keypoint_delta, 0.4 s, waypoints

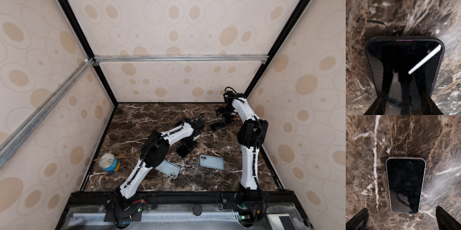R 374 721 557, -1 100 9, 42 8 -91, 94. L 101 773 367, -1 100 -1, 65 0 -76, 46. Camera 798, 0 77 64, 100 -1 0

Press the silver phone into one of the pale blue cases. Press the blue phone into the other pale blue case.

R500500500498500504502500496 L467453564547493531536496533
